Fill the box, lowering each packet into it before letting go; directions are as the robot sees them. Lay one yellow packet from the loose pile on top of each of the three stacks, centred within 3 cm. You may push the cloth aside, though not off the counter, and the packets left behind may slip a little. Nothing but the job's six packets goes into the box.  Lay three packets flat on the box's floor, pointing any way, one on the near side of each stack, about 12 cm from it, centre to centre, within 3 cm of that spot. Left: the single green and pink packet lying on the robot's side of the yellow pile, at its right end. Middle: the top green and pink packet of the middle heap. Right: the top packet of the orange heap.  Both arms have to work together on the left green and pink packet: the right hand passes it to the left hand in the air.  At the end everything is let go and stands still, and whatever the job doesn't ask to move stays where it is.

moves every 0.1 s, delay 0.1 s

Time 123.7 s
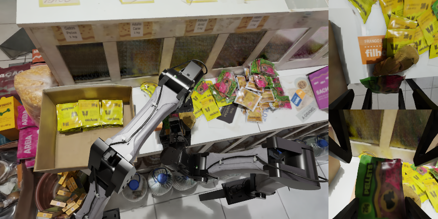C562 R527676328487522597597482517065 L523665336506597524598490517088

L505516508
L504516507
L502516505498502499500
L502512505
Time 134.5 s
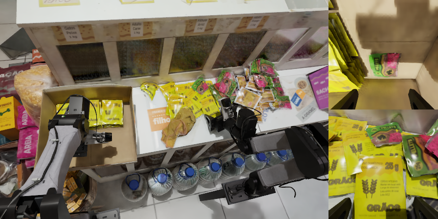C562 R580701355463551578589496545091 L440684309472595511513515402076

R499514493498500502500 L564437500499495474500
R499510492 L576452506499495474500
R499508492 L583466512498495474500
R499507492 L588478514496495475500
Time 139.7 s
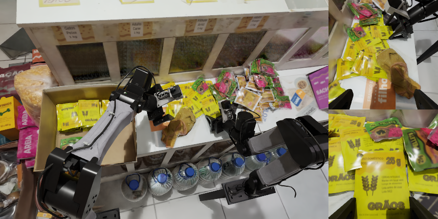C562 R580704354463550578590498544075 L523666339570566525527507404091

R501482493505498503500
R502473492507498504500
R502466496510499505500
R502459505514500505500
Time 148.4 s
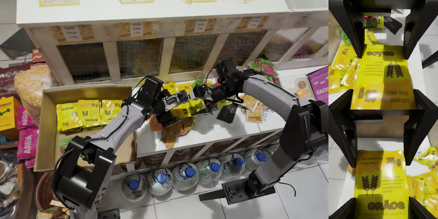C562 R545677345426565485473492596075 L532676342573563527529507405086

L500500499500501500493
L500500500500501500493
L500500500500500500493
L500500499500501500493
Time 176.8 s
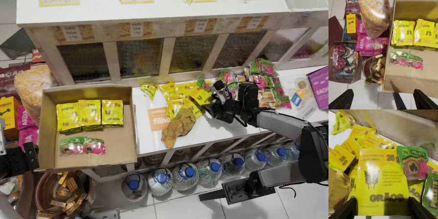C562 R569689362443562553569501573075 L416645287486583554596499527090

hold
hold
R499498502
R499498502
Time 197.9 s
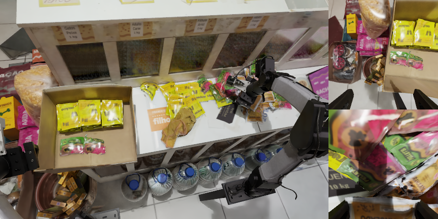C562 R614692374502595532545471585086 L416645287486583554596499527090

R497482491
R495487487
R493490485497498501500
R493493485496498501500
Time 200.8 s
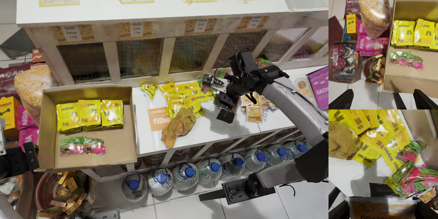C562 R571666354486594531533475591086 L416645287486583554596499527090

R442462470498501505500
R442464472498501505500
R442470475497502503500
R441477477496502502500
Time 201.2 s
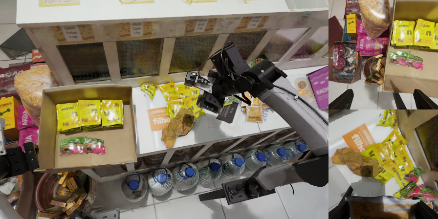C562 R548650343473591531527476593086 L416645287486583554596499527090

R440481479496502501500
R435484480498501503500
R429485482501500504500
R424492482503497507500
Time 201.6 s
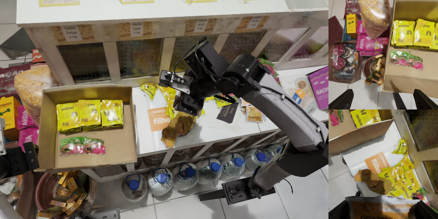C562 R524640334463589527521479596086 L416645287486583554596499527090

R419497483505494510500
R418506483506493512500
R412508486509492515500
R407511486510492519500
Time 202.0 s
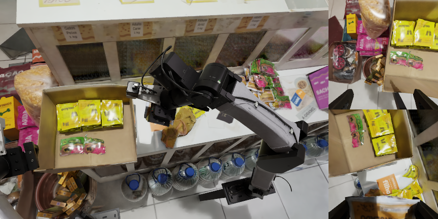C562 R501638322453585523509479597086 L416645287486583554596499527090

R403511486510491521500
R411522487509490519500
R419537487508489516500
R438558492504492505500
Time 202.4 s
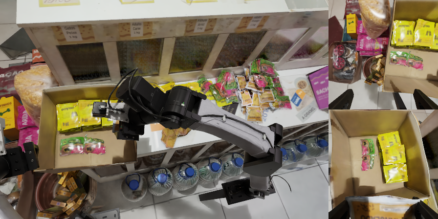C562 R477645313439576520499474596086 L416645287486583554596499527090

R452574493501494496500
R468585501498496489500
R480587507497498485500
R489575511497499487500
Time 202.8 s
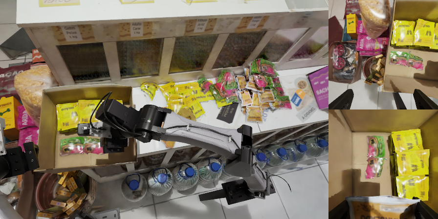C562 R466668309444582515490475596086 L416645287486583554596499527090

R496568513497500488500
R500559512498501489500
R498552514498501491500
R498544515499502494500
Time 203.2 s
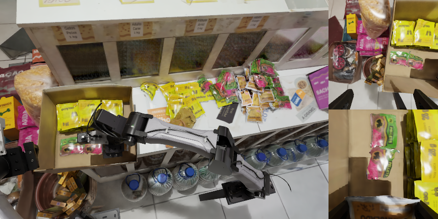C562 R465687309454588511485480597086 L416645287486583554596499527090

R499539515500502496500
R501534513500502497500
R502535511500502497500
R502536510499502496500
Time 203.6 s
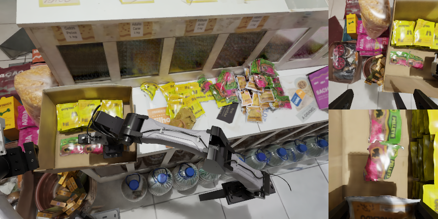C562 R465693310458590511484481597086 L416645287486583554596499527090

R501534511500502497500
R499529511500502498500
R499526511
R499524511
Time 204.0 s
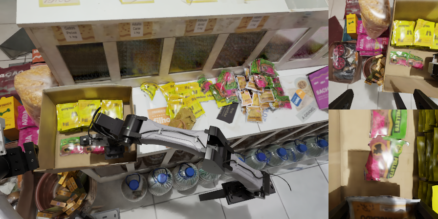C562 R466696310460591510484482597086 L416645287486583554596499527090

R499525511
R499525511
R499525511
R500522510
R500514506
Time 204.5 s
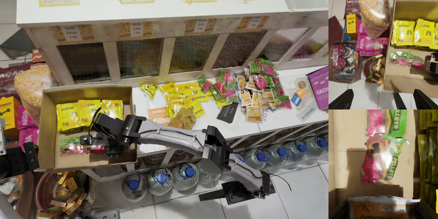C562 R465700312460591510485482597086 L416645287486583554596499527090

R499504503
R498497500
R498496499
R500497499
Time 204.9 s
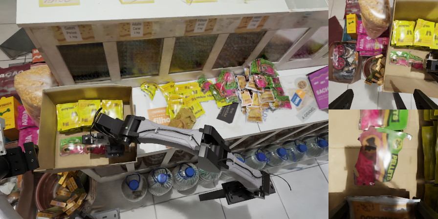C562 R465703313461591510485483597086 L416645287486583554596499527090

R500497499
R500497499
R500497499
R501497500
R501497501
R501497501
R501497500
R501497500
R501497500
R501497501
R501497500
R501498500
R500497500
R500498500500500500514
R501498500500500500506
R500498500
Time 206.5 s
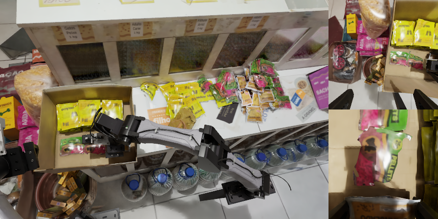C562 R465703313461591511485482597089 L416645287486583554596499527090

R500498500
R500498500
R500498500
R501488499
R501478497499499501500
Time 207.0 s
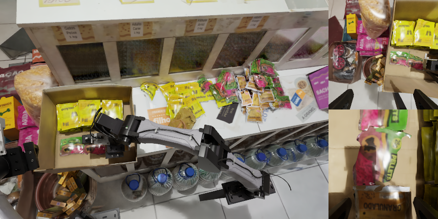C562 R465703313461591510485483597091 L416645287486583554596499527090

R499455496497499506500
R497433496495498511500
R500415496493498515500
R504407496491498517500
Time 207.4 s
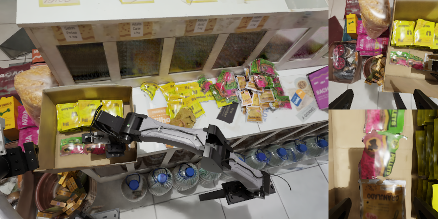C562 R466694312459591509485484597091 L416645287486583554596499527090

R522417500491499512500
R536432501491500505500
R553453500491500497500
R565469499492500491500
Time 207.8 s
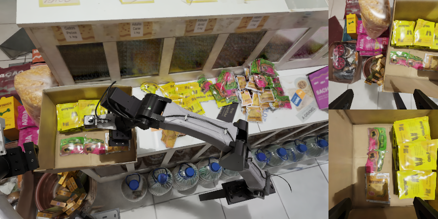C562 R472666314446584506488485598091 L416645287486583554596499527090

R565481498492500489500
R559483499493500491500
R544486499494500495500
R534489498494501497500
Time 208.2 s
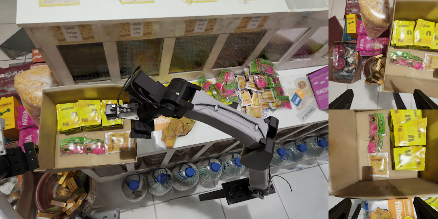C562 R490656317453588504490490599091 L416645287486583554596499527090

R524495496493503501500
R519499495491506504500
R515502495491507505500
R508499498492507508500
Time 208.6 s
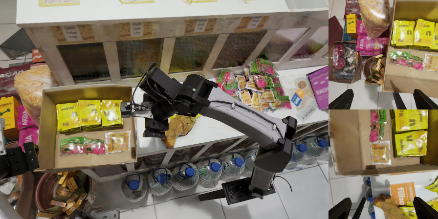C562 R501656316456590502493494600091 L416645287486583554596499527090

R503498499494506508500
R503500498494505507500
R498498499496504506500
R495497499496503506500
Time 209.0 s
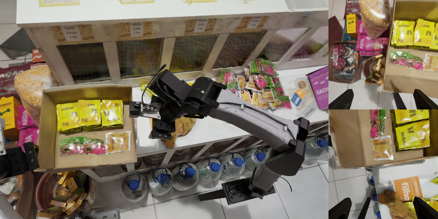C562 R506657316455589501498498600091 L416645287486583554596499527090

R492495500497502506500
R492496500497502505500
R493496500497501505500
R493496500497501505500
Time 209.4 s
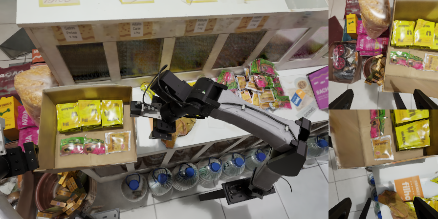C562 R506657316454589501499499600091 L416645287486583554596499527090

R494497500498501504500
R496498500498501503500
R498499499
hold
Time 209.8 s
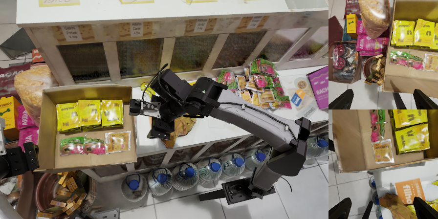C562 R504656316451587499500501600091 L416645287486583554596499527090

hold
hold
hold
hold
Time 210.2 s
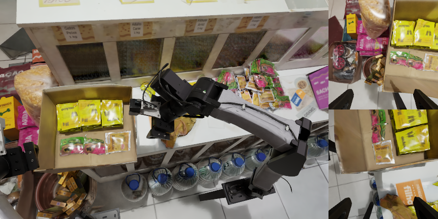C562 R504656316450587499500501600091 L416645287486583554596499527090

hold
hold
hold
hold
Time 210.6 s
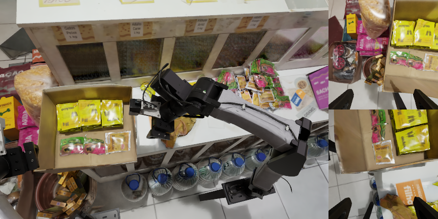C562 R504656316451587499500502600091 L416645287486583554596499527090

hold
hold
hold
hold
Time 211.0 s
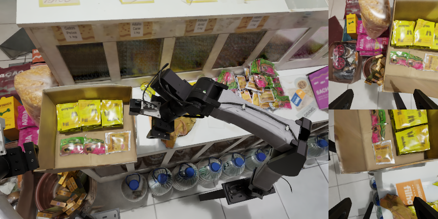C562 R504656316451587499500502600091 L416645287486583554596499527090

hold
hold
hold
hold
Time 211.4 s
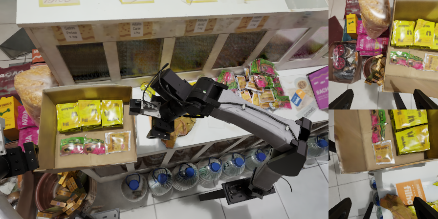C562 R504656316451587499500502600091 L416645287486583554596499527090

done
